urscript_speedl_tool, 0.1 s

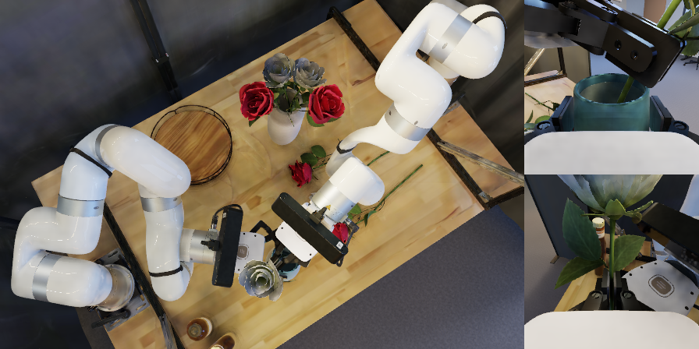R 27 1011 77, -64 38 -67, -73 -4 68, 4. L 63 1075 99, 99 3 -14, -14 0 -99, 78. Camera 1258, 0 96 28, 100 0 0

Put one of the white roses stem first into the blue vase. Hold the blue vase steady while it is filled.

speedl(in_tool([-0.014, 0.000, -0.003, 0.00, 0.00, 0.00]), a=5) # right
rq_move(255) # right
speedl(in_tool([0.000, 0.000, 0.000, 0.00, 0.00, 0.00]), a=5) # left
rq_move(64) # left
